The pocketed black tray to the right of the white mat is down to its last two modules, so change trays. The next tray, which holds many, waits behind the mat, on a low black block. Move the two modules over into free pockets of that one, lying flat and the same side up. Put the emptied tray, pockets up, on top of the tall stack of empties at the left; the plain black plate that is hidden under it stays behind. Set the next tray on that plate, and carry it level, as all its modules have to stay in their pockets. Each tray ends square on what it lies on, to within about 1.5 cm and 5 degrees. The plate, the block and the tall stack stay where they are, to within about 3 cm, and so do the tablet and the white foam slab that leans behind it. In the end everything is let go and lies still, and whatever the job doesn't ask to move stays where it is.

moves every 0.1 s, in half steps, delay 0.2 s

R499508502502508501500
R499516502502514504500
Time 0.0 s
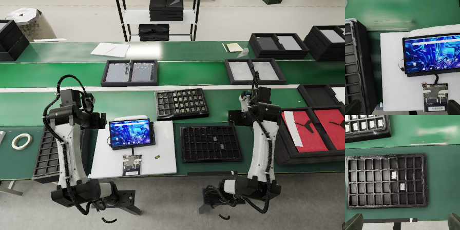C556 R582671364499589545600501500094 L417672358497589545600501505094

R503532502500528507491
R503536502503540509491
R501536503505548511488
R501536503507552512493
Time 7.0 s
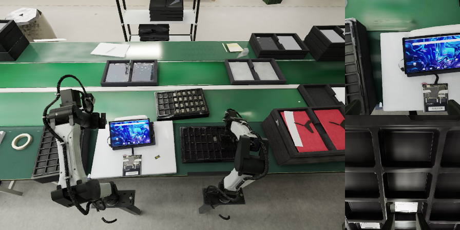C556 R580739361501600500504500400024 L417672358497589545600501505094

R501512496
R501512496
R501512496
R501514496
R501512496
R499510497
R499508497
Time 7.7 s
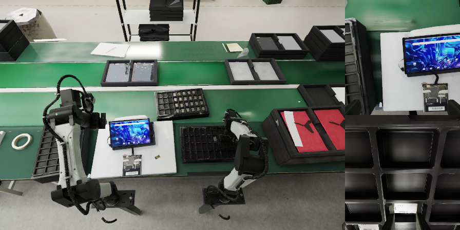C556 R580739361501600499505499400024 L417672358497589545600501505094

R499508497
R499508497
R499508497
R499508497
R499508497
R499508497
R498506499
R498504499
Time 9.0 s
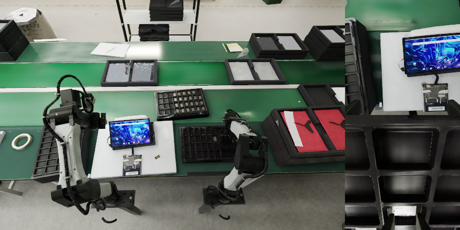C556 R580740360500600498505498400029 L417672358497589545600501505094

hold
R501510498497500501500
R501518496494500501500
R500518493492500502500
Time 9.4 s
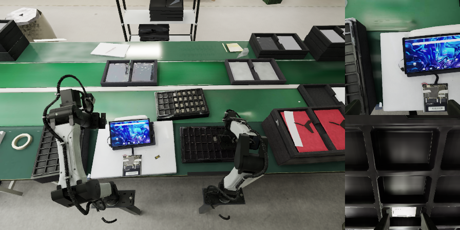C556 R580741360500600498505498400036 L417672358497589545600501505094

R500516493492500502500
R500516490492500502500
R501518488490500500500
R501522488490500500500
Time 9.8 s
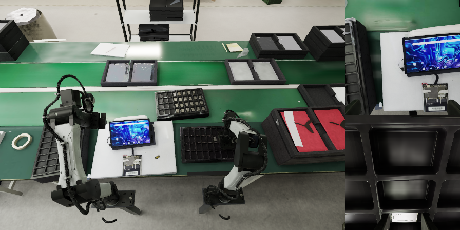C556 R580742360500600496505496400036 L417672358497589545600501505094

R499524487490500500500
R499524487492500502493
R499522487492500502493
R499520487492500502490
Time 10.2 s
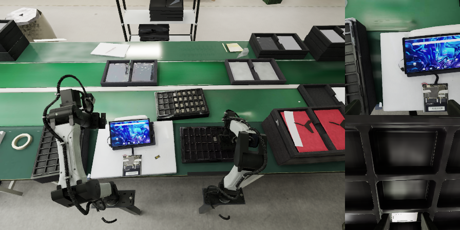C556 R580742360500600495505495400033 L417672358497589545600501505094

R500518483492500502494
R500518483490500500495
R500518483490500500500
R500518483490500500500
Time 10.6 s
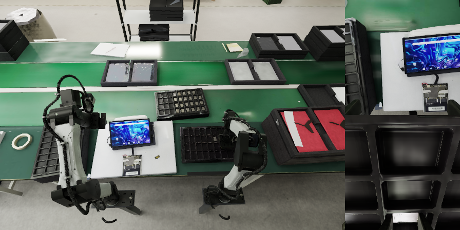C556 R580742361500600496505496400028 L417672358497589545600501505094

R500518483490502500506
R500518483490502500500
R500518483490500500500
R500518483490500500500
R500518483490502500500
R501492491503500499500
R503468502513500499500
R503442509524502497500
R503418517535502495500
R482426534534500496500
R460450545526500501500
R451474547518502502500
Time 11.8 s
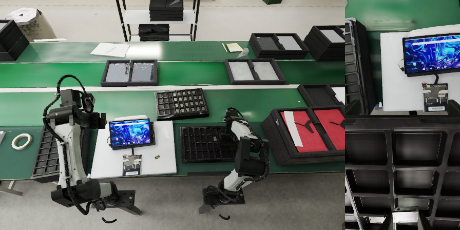C556 R581733364501600510504510401028 L417672358497589545600501505094

R440472563519502504500
R436472570522504503500
R452478557518506502500
R448476554518506502500
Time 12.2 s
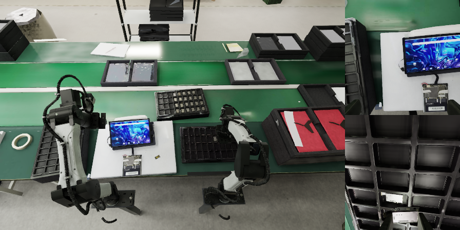C556 R572731370500599515507515401028 L417672358497589545600501505094

R446474558518508502500
R432470568521504502500
R430470571522504500500
R433468573522506500500
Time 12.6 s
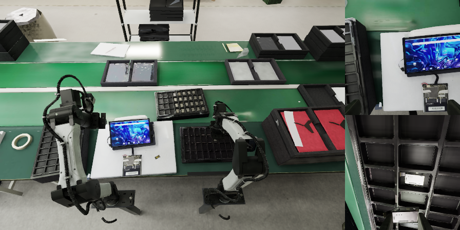C556 R563729376498598520507520402028 L417672358497589545600501505094

R435468574523508499500
R433468573524508500500
R432468572524508500500
R432468572523508501500
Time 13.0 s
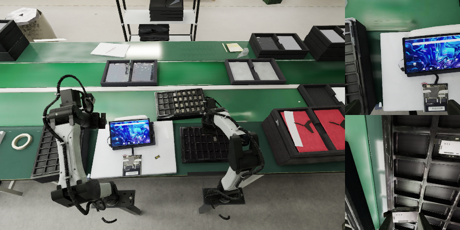C556 R551727385496596526508526404028 L417672358497589545600501505094

R431466574523508501500
R431466574525506502500
R430466571525506502500
R430466571525506502500
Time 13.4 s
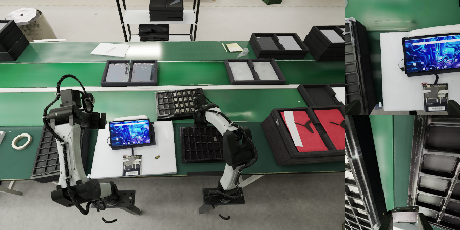C556 R540724393494594533508533406028 L417672358497589545600501505094

R427466571525506502500
R426464573525506502500
R426466570525506502500
R427466569523506501500
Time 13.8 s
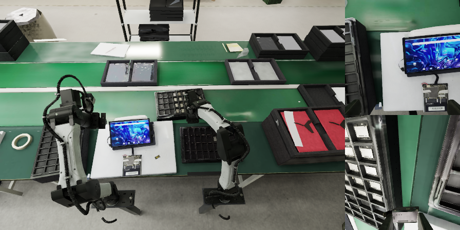C556 R530722401492592538508539408028 L417672358497589545600501505094

R428466567523506501500
R430468564522506500500
R433472556517506500500
R437484549514506497500
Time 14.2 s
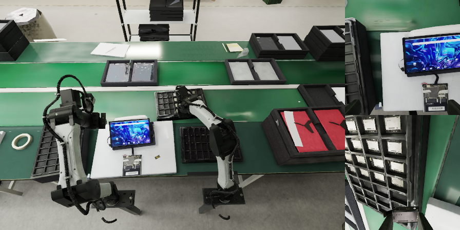C556 R518719410490588546508546412028 L417672358497589545600501505094

R446496541509506494500
R462504527506506495500
R479516517503506492500
R492520509500506493500
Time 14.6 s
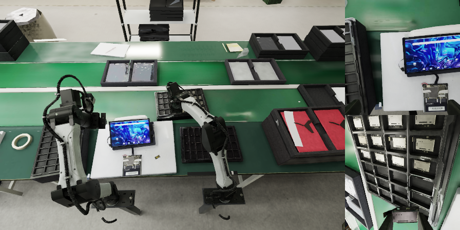C556 R506718419489586550508551415028 L417672358497589545600501505094

R493520510500506493500
R493516510502506494500
R494512508503506495500
R494508505503504495500
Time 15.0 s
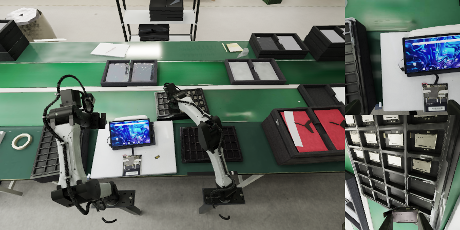C556 R505723419491587548509548413028 L417672358497589545600501505094

R494508505503504495500
R494510505503504495500
R494510508503502495500
R493506510504500498500
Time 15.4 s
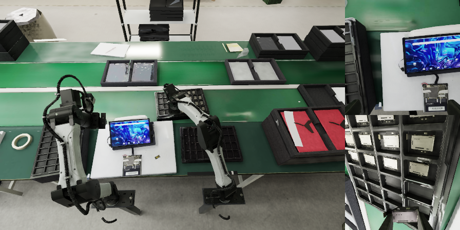C556 R505725419492588547509547412028 L417672358497589545600501505094

R493500510
R493496510507500500500
R493494510507500500500
R493494510507500500500
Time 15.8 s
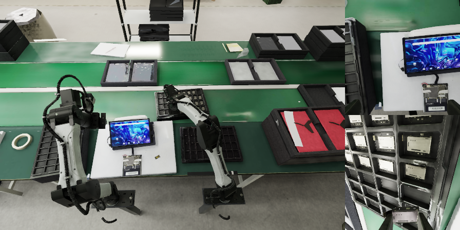C556 R505727419493589546509546412028 L417672358497589545600501505094

R493494510507500500500
R493494510507500500500
R493494510507500500500
R494494508
R496496507
R498498503
hold
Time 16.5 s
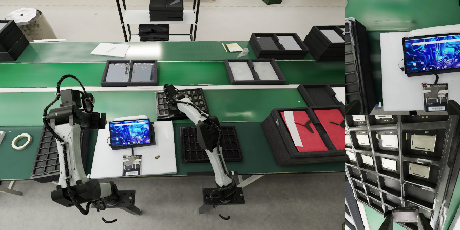C556 R505726420492588547509548413028 L417672358497589545600501505094

hold
hold
hold
hold
hold
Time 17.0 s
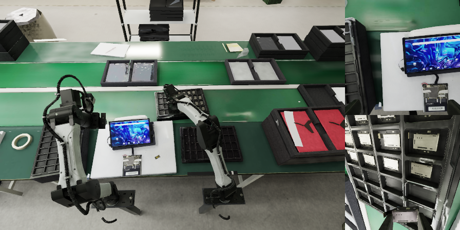C556 R505726421492587548509549413028 L417672358497589545600501505094

hold
hold
hold
hold
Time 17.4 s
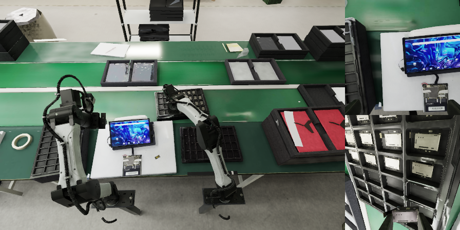C556 R505726421493587549509549413028 L417672358497589545600501505094

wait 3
R498502499
R497506501498500499500
R498514499496500499500
R498524499494500498500
R499532497492500497500
R499538497492500497500
R499534497492500497500
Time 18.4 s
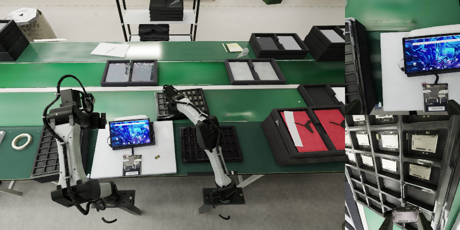C556 R505729420494588547510548413028 L417672358497589545600501505094

R499532497492500497500
R499534497492500497500
R499534497492500497500
R499530497492500497500
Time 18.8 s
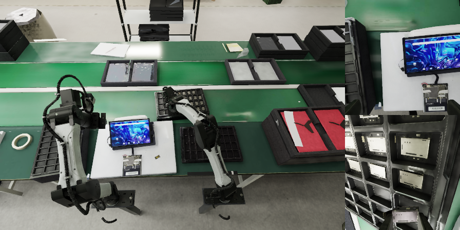C556 R505734420495590544511545411028 L417672358497589545600501505094

R501528496492500497500
R501532491491500496500
R501530491491500496500
R502534489491500496500
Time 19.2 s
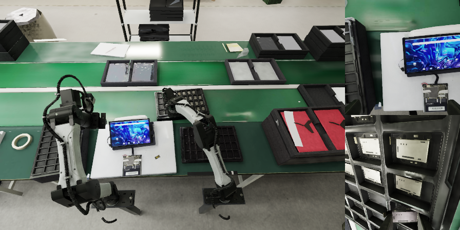C556 R505736421496589545511545411028 L417672358497589545600501505094

R503540488489500495500
R505546486487500494500
R506546485487500494500
R506546485487500494500
R506546485486500495500
R505546486486500495500
R506546485486500495500
R506546485486500495500
R506546485486500495500
R506546485486500495500
R506546485486500495500
R506544485486500495500
R506544485486500495500
R503520488492500497514
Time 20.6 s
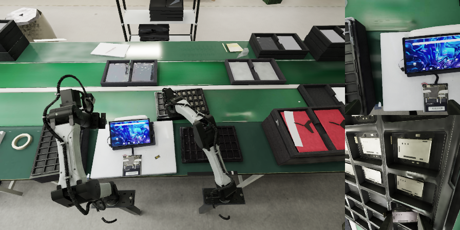C556 R505736421496589545511545412028 L417672358497589545600501505094

R501496491496500499505
R501492488494500501500
R501488484494498501500
R498464489499498504500
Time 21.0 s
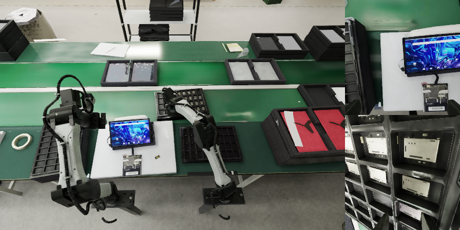C556 R505735422496588547510547412035 L417672358497589545600501505094

R498442492503498507500
R497414493508498510500
R495386494513498513500
R521394480508498513500
R546406468505498513500
R544424472504498512500
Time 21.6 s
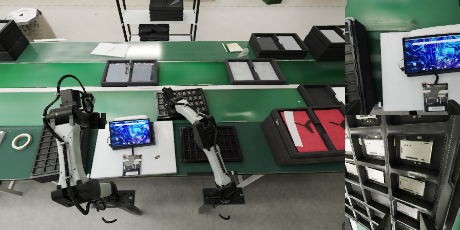C556 R505733420496589546511546412033 L417672358497589545600501505094

R547436477503498514500
R552442477503498514500
R562444462499500512500
R566434463501500513500
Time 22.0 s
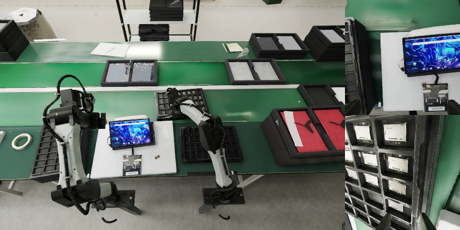C556 R514732413497591541511541410033 L417672358497589545600501505094

R565430465504500512500
R566436463504500512500
R567444458502500511500
R564450456499500512500
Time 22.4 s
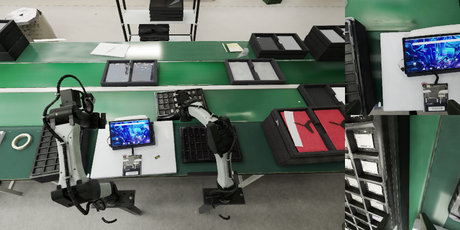C556 R527730405498593536510536407033 L417672358497589545600501505094

R541450472502498511500
R542452470500498510495
R547456459497498508495
R543460459497500508500
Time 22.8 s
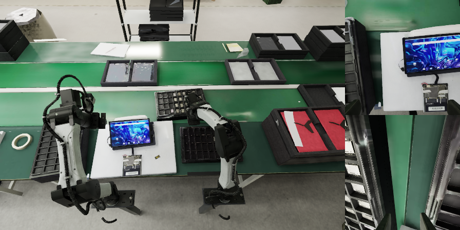C556 R535730400498594533508533406032 L417672358497589545600501505094

R551458457496500507500
R554460449493500507500
R545464451493500507500
R553464447493500507500
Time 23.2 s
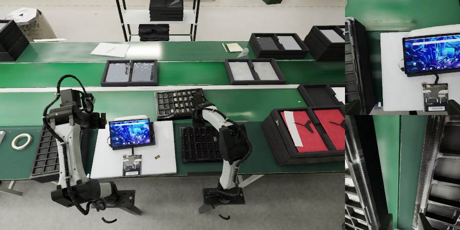C556 R543729395499595530508530405028 L417672358497589545600501505094

R554464445493500507500
R566466438493500507500
R572466437493500507500
R568468435491500506500
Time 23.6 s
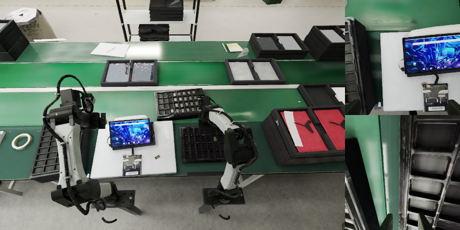C556 R554729387500597524506524403028 L417672358497589545600501505094

R566470436491498506500
R559484434487498505495
R554494435484498506495
R533492448488498507500
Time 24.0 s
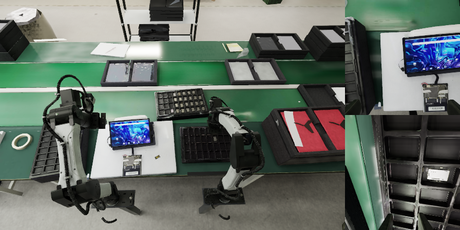C556 R565729381501598519505519402027 L417672358497589545600501505094

R514502459487496508500
R500510468487496508500
R497516472484498509500
R499522473483500508500
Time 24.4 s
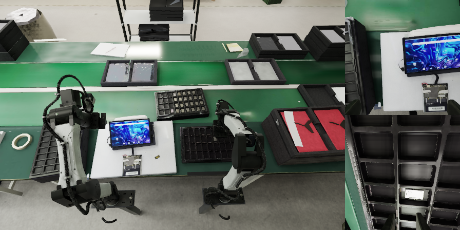C556 R571732375502599512505512401024 L417672358497589545600501505094

R499522473483502508500
R498516474484502509500
R496506478487502508500
R497498483493504507500
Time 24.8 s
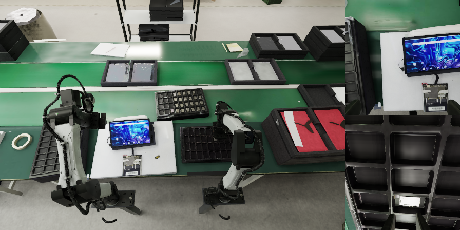C556 R571736374502600506507506400024 L417672358497589545600501505094

R496488492497504505500
R497482498501504503500
R498480503502506504500
R498480506505506503500
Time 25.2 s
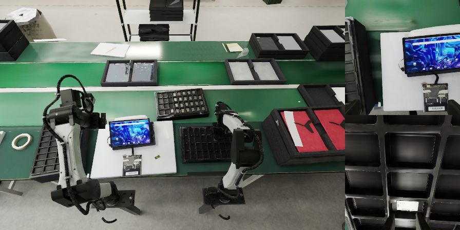C556 R572737374502600505507505400024 L417672358497589545600501505094

R499480504505506503500
R499480504503506502500
R499480504503506502500
R501480506505506503500
R499480504505506503500
R499480504503506502500
R499480504503506502500
R499480504503506502500
R499480504505506503500
R499480504505506503500
R499480504503506502500
R499480504503504502500
R499480504503504502500
R499480504503504502500
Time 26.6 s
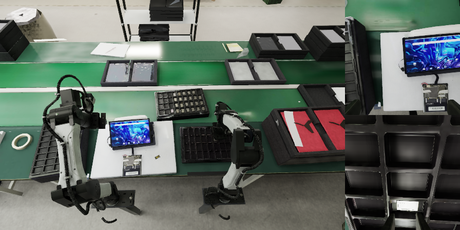C556 R572737374502600505506505400024 L417672358497589545600501505094

R499480504503504502500
R499480504503504502500
R499480504503504502500
R501482503
R500484500
R499488497
R497488498
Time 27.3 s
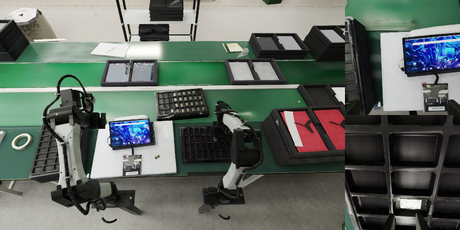C556 R572736375502600506505506400024 L417672358497589545600501505094

R498488499
R498488499
R498490499
R498490499
R499490497
R498500496498500503500
R497506493495500504500
R496512492493500503500
R496518492491500503500
R495522489488500504500
R496524488486500503500
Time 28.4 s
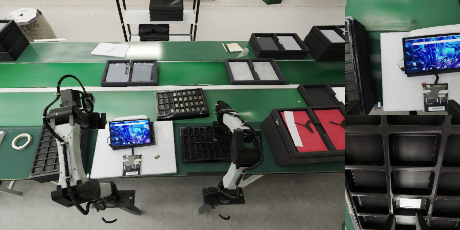C556 R572736374502600505505505400024 L417672358497589545600501505094

R496522488489500502500
R496520488491500503500
R497516491491500503500
R497514491493500503500
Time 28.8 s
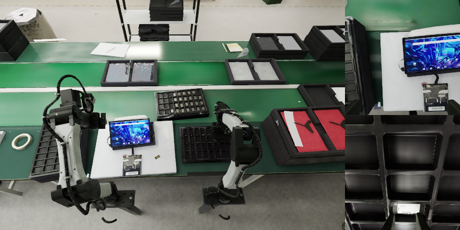C556 R572739374502600502505502400024 L417672358497589545600501505094

R497512491493500503500
R497508491493500503500
R497510491493500503500
R497508491493500503500
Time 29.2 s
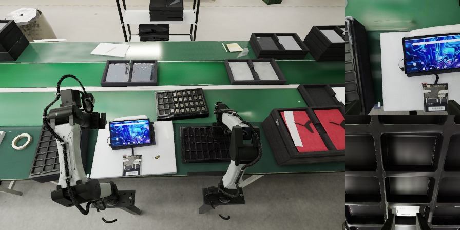C556 R572739374502600501505501400024 L417672358497589545600501505094

R497508491493500503500
R498508492493500503500
R498508492493500503500
R496510492493500503500
R497510491493500503500
R497510491493500503500
R497510491493500503500
R497508491493500503500
R497510491493500503500
R498510492493502503500
R497510491493500503500
R497508491493500503500
R497508491495500504500
R497508491495500504500
R497508491495500504500
R496508492495500504500
R496508492495500504500
R496508492
R496508492
R496506492
R497504493499502502500
R498506492497502501500
R498512492494502501500
R498510492
R500510493
